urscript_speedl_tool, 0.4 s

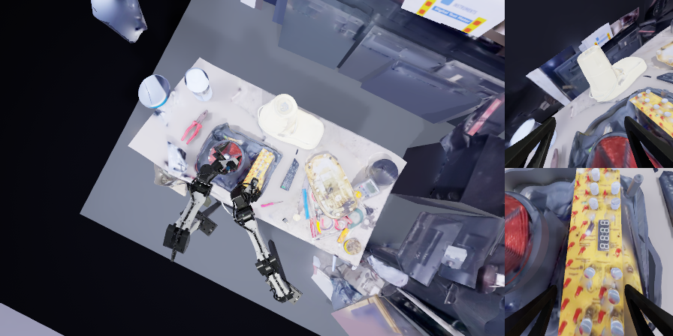R -14 1354 -40, 19 77 61, 89 13 -43, 91. L -90 1169 134, 68 19 71, 55 50 -67, 93. Camera 1416, 0 100 4, 100 0 0

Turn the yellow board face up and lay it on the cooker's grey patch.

speedl(in_tool([0.024, 0.018, -0.127, -0.01, 0.01, 0.00]), a=5) # right
rq_move(10) # right
speedl(in_tool([0.000, 0.000, 0.000, 0.00, 0.00, 0.00]), a=5) # left
rq_move(0) # left
